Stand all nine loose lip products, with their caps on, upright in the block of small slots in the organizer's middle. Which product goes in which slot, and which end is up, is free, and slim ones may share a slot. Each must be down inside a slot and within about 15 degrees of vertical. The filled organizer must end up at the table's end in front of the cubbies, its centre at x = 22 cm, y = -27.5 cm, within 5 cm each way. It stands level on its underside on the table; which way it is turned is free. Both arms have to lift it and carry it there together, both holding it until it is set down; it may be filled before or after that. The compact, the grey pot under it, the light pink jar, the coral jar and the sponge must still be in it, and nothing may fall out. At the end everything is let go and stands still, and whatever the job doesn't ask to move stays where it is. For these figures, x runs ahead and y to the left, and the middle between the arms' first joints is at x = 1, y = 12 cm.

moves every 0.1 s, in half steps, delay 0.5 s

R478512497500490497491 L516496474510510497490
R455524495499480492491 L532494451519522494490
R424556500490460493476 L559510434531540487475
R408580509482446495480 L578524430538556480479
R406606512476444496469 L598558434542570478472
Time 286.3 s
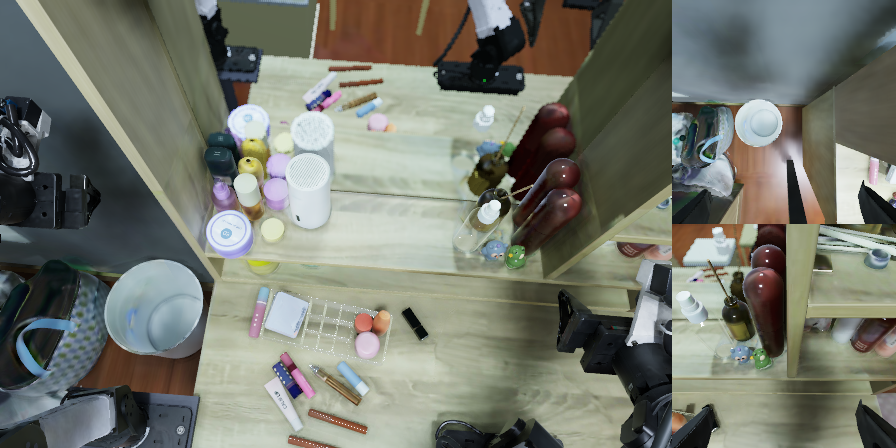C567 R588643291504555584600500495092 L414642322496584554600506498092

R409616512474448492478 L612578445546582476482
R408632509471458489478 L626592447552590475488
R408642509469466485487 L633594450554596475500
R411644501476476486493 L612598459549582479500
R416640494483486486500 L590602463543568481500
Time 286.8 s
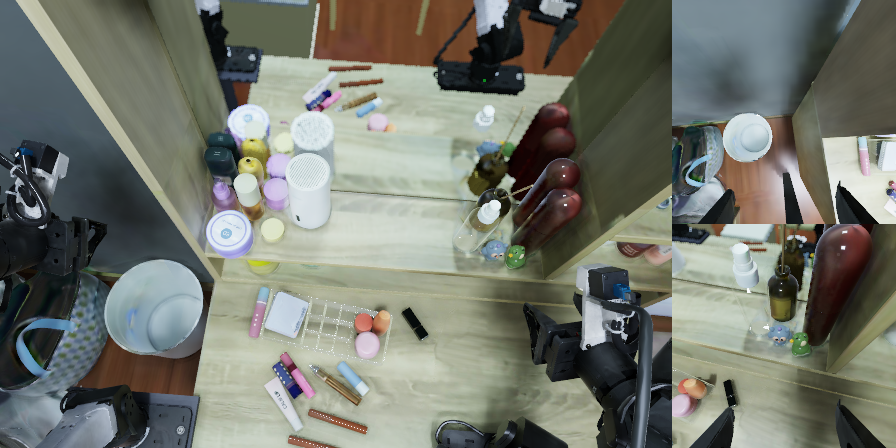C567 R571657292479562575596500527053 L423650310515573566597501477053

R439628489492496490500 L545590478526538487500
R458622490496504492500 L515578489516516492500
R497600500497518493500 L504544498506508492500
R522580511498524496500 L501526498496504492500
R526542516501522498500 L503506500496506495500
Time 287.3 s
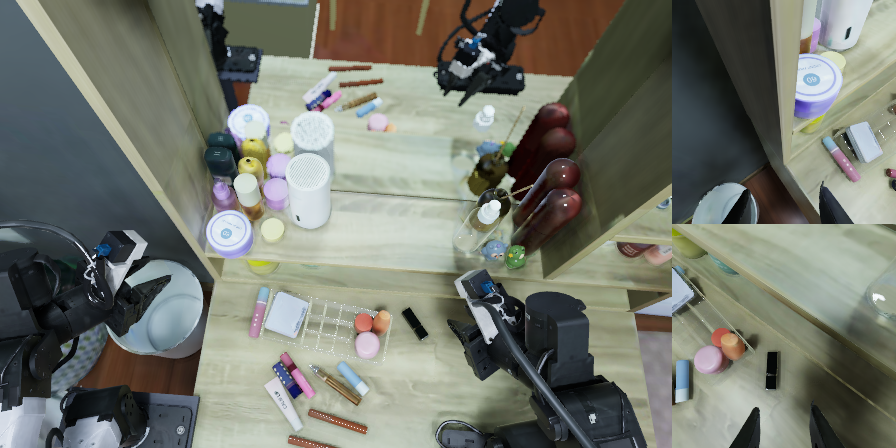C567 R546687293460575553580500560030 L441675302555547569576506435041

R515518510501512498500 L503498500502504497500
R507500507501506498500 L503492500507504497500
R504496508 L503492500507504497500
R504496508 L503492500507504497500
R504496508 L503490500506504499500
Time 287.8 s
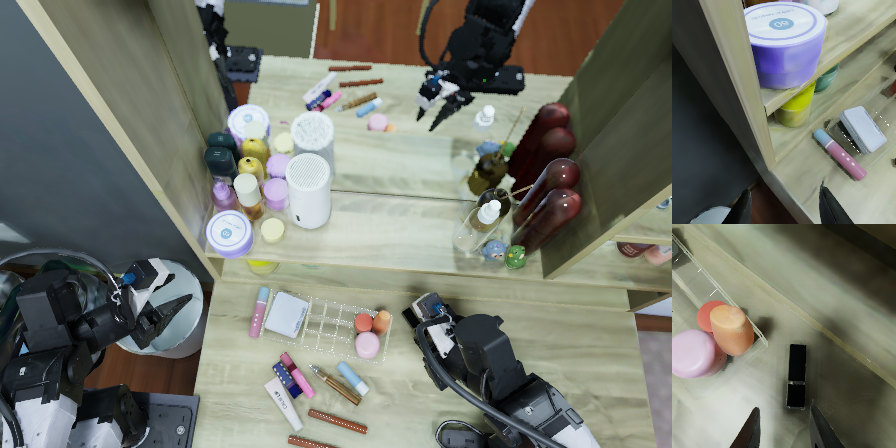C567 R543707292465577552582498557030 L442688300561545565572502431041

R503496507 L503492500
R498494506 L502494501
R498494506 L502494501
R498494503 L499496502
R498494503
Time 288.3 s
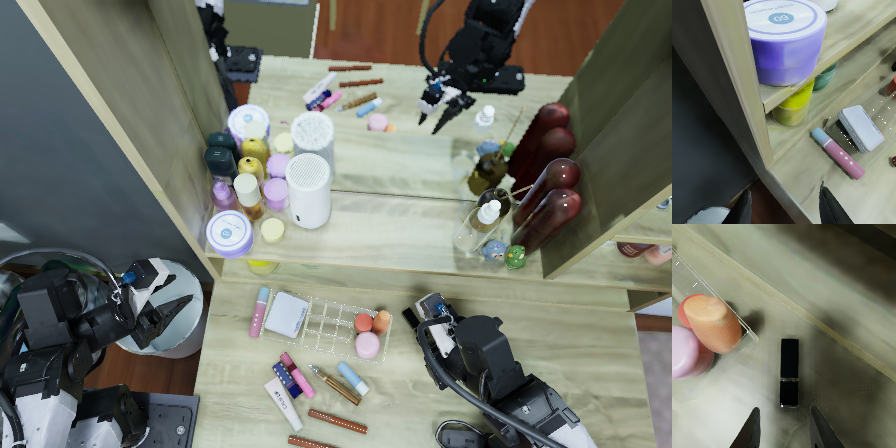C567 R544708292466578553583498556030 L442688300562544565571502430041

R498494503
R498494503
R498494503
R498494503
R498494503
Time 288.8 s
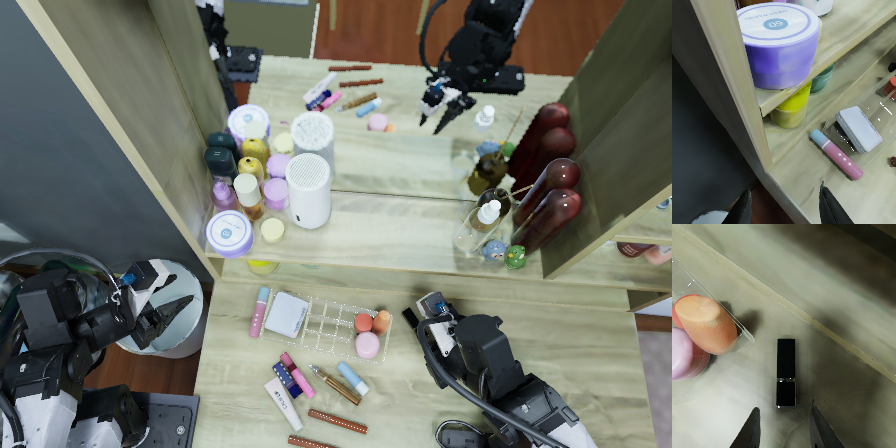C567 R544708292467578553583498555030 L442687300563543565571503429041

R499496502
R499496502
R499496502
R495510507497502500500
R493524510491504499500
R497550505480504493500
R501564498475502490500
R502556497480500491500
R502546494483500493500
R501526496491500496500
R502514494
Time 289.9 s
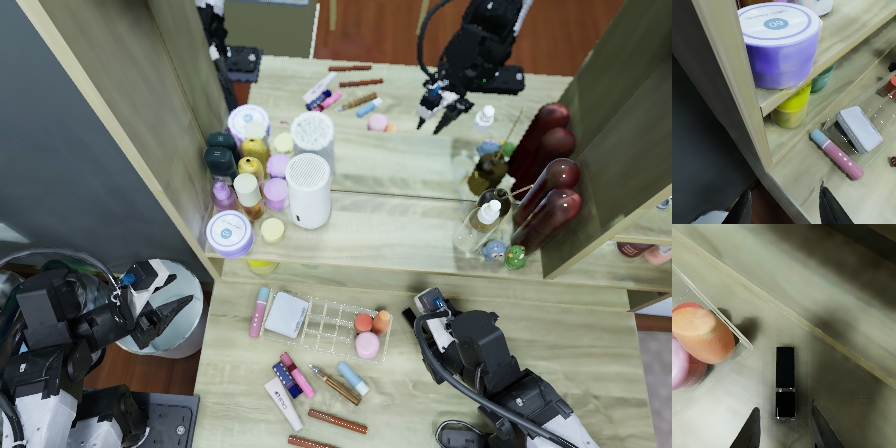C567 R543711294468580551584499554030 L442687300563543565571503429041

R500504497
hold
R500502497
R500502497
hold
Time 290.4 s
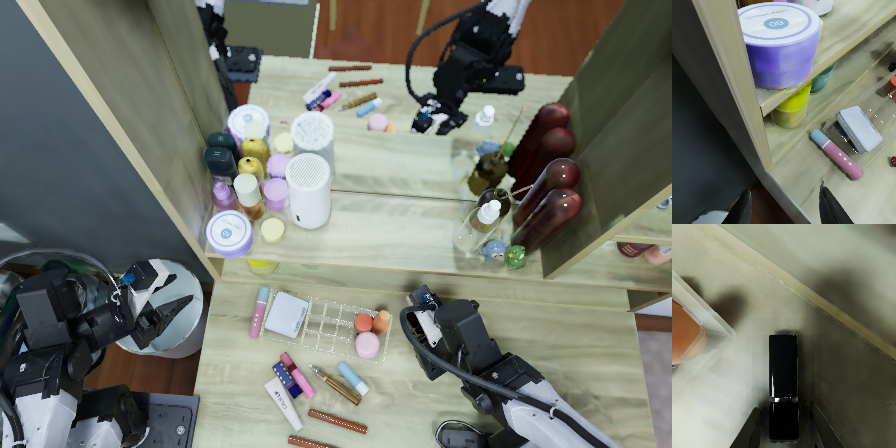C567 R543720294474587542584500554030 L442687300563543565571503429041

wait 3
R500502497500498500480
R500502497500498500480
R500502497500498500490
R500502497500498500493
R499490502503500502493
R497480505509500504493
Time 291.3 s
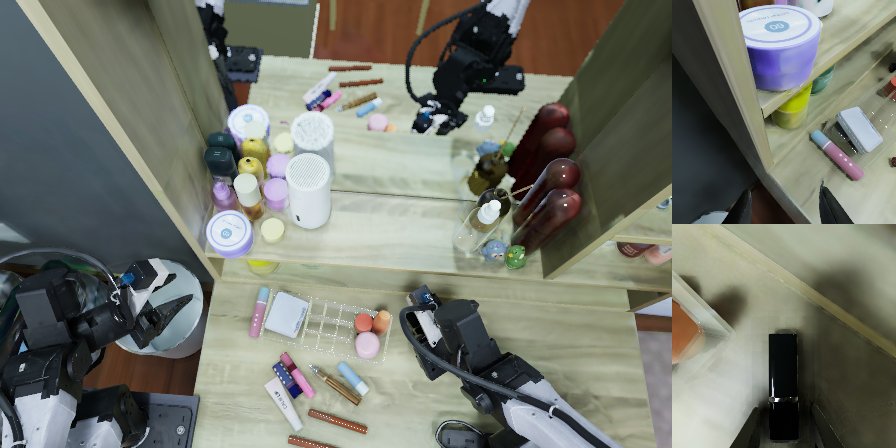C567 R543720294474587542585500553020 L442687300563543565571503429041

R495460504514500508490
R498450499514500508490
R495464487497512505490
R488478479480522501490
R468474475476536503490
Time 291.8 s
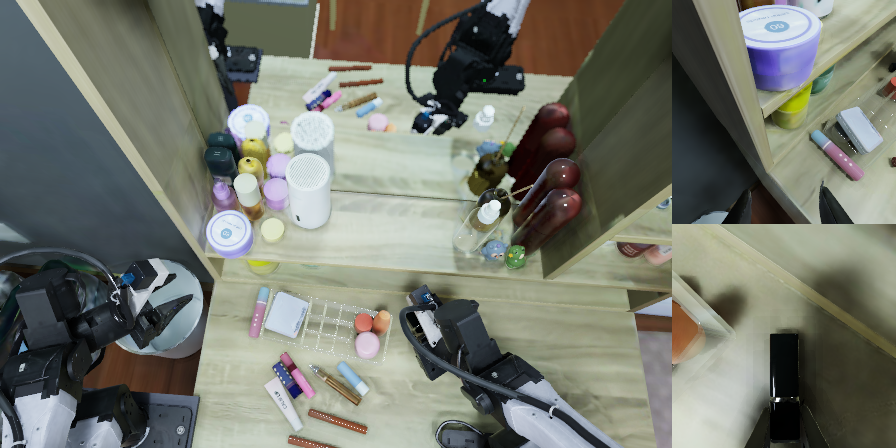C567 R543719295473586544585500553017 L442687300563543565571503429041

R457464477479548505490
R468472480483566503490
R484484484487580498490
R496492492496590495490
R499490502505594493490
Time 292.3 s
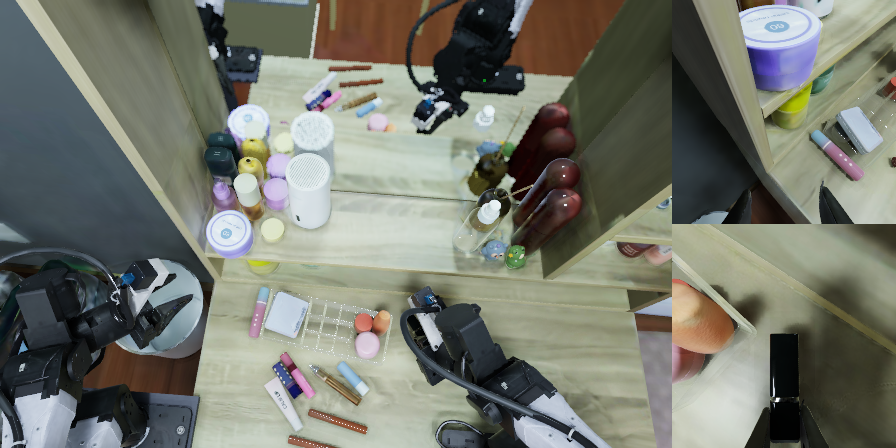C567 R541713290474588539587504550017 L442687300563543565571503429041

R495486518518596495490
R492486529527594497490
R491496537533584501490
R491504540535574503490
R529534532527558497490
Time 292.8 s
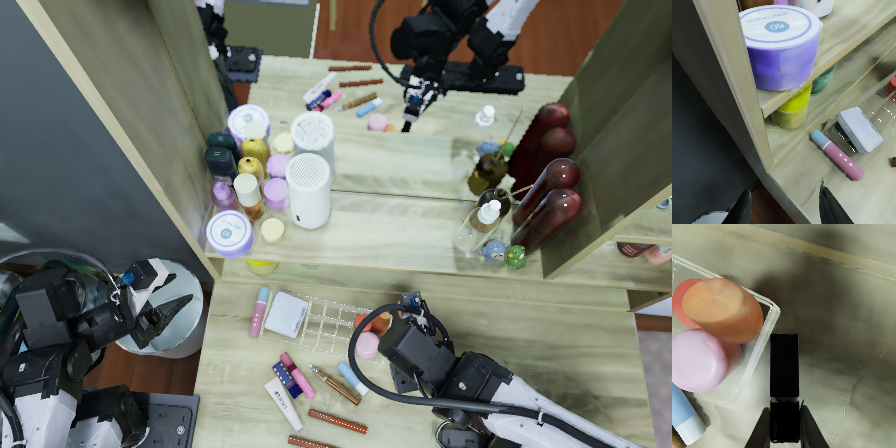C567 R536712283493594534599502514017 L442687300563543565571503429041

R558558526519546491490
R561548514511530488490
R555530502506518485490
R532508503507508490490
R527504504506504492490
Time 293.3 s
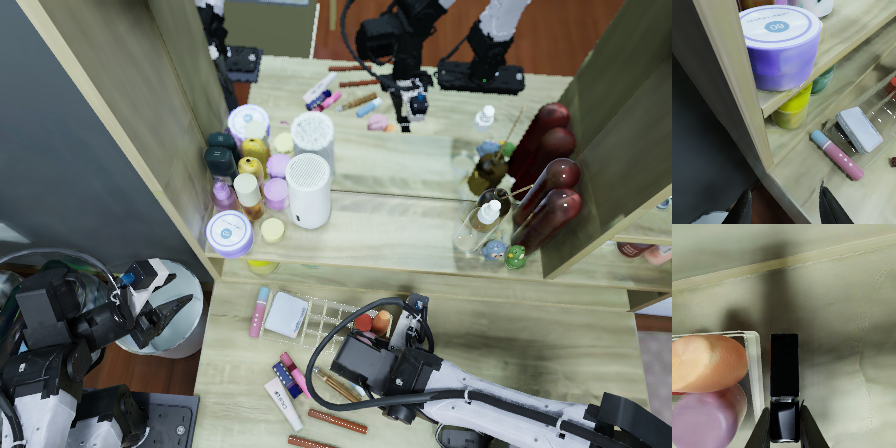C567 R534714287514589543594501467017 L442687300563543565571503429041

R526506501504502491490
R526506501504502491490
R522504501504502491490
R513502502503502495490
R509502501
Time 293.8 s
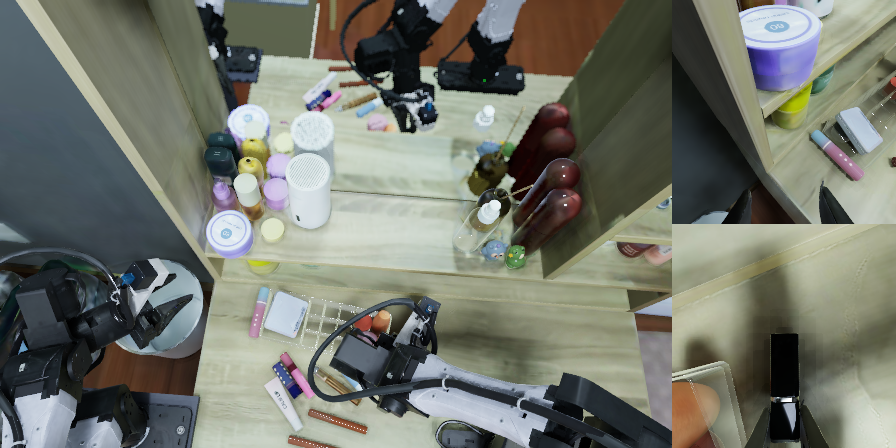C567 R538719288520588543590501456017 L442687300563543565571503429041

R506502499
hold
hold
hold
R498500499500500500515
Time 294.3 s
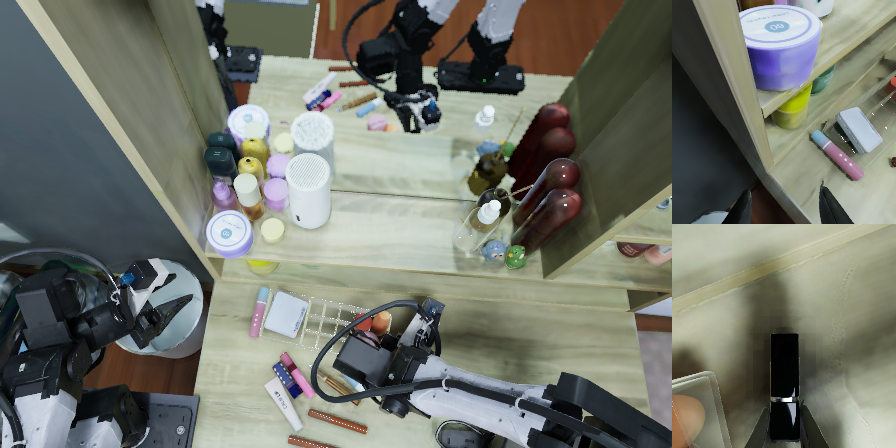C567 R541719288524586545589498455017 L442687300563543565571503429041

R498500499500500500515
R496490502502500504511
R493478503504500508500
R483456507509498519500
R474436513516498529500
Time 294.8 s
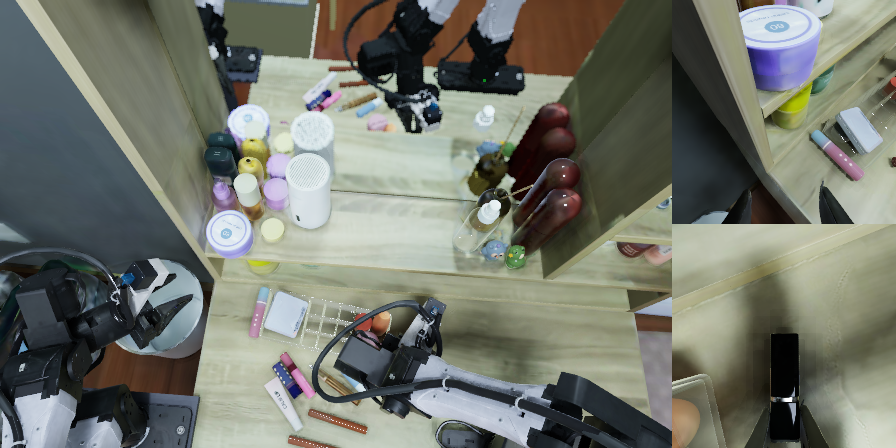C567 R541719288524586545589498455020 L442687300563543565571503429041

R481430506508484516500
R491432496500470497500
R483430496497448483500
R461420504497430483500
R457426502495416477500
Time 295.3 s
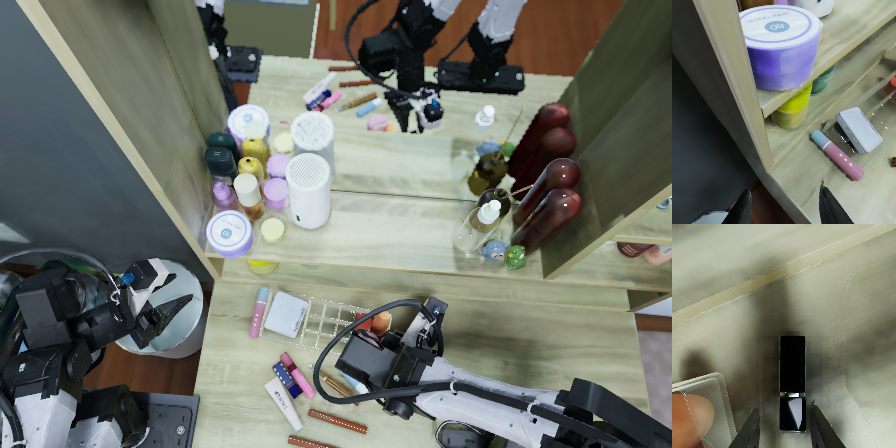C567 R539715289517586549589508455031 L442687300563543565571503429041

R463438493491408467500
R475454490489406460500
R481462489488404458500
R482466490488404458500
R482468490488402458500
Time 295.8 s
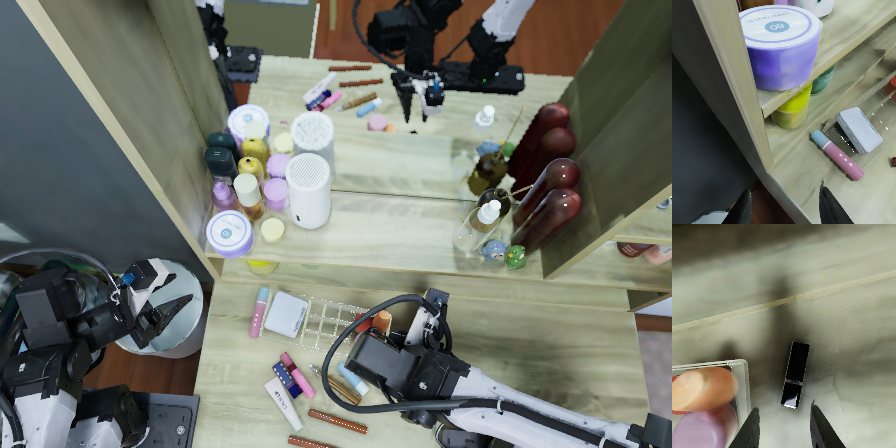C567 R538703290512585552598499479031 L442687300563543565571503429041

R480470491488402458500
R479472492488400458500
R479474495488400458500
R480474493487400459500
R482486495483402454500
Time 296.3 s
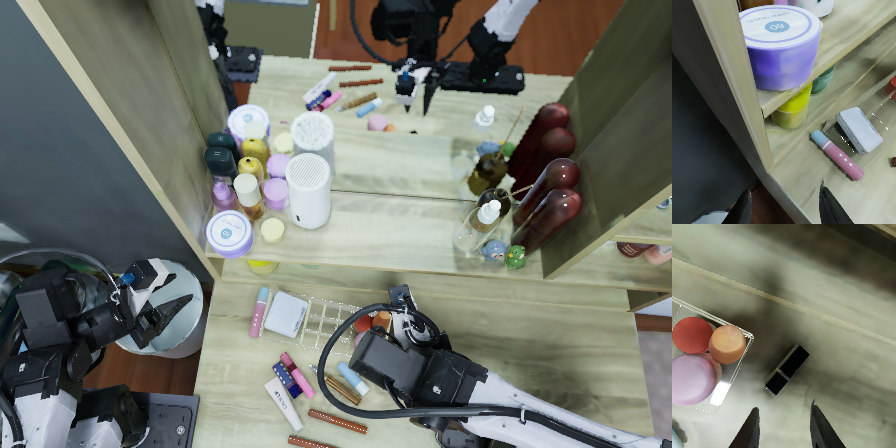C567 R537699289510586550589470534031 L442687300563543565571503429041

R482498495480400452500
R478500497482400453500
R477496498484400457500
R474488502485400462500
R474488502485400462500
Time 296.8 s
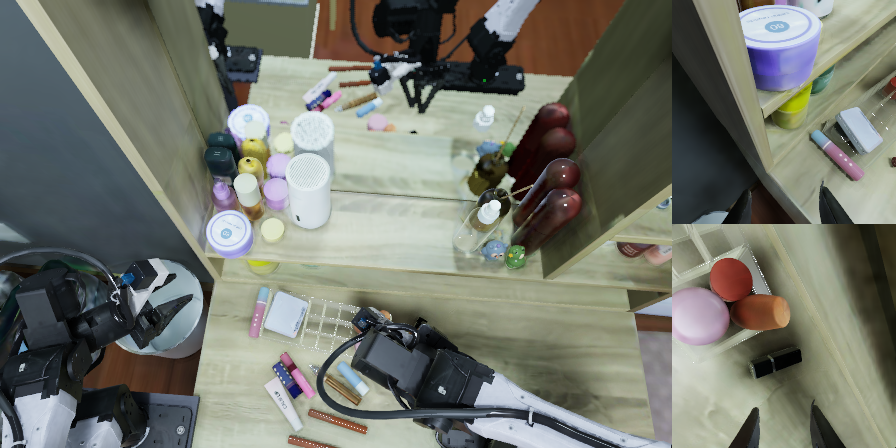C567 R535699287509588547544454577031 L442687300563543565571503429041

R486506495480398459500
R499524487475398456500
R500526490476398458500
R499526492476398458500
R496524499478406465500
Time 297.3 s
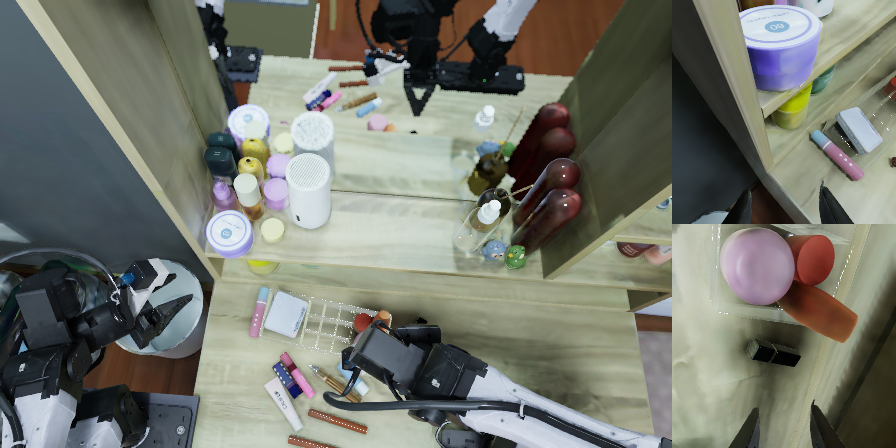C567 R534702285512589544480459589031 L442687300563543565571503429041

R495526504479416471500
R499538504482440477500
R500548503485458487500
R501536496487474494500
R500520490488482496500
